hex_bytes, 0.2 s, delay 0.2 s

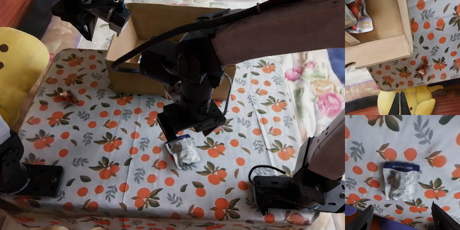R 36 491 290, -5 100 -7, 91 7 41, 80. L -194 387 503, -1 100 0, -35 -1 -94, 0. Camera 557, 0 81 58, 100 0 0

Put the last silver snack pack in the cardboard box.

7DF7F88227F67FD8221F681C7E37F7800800800FFF
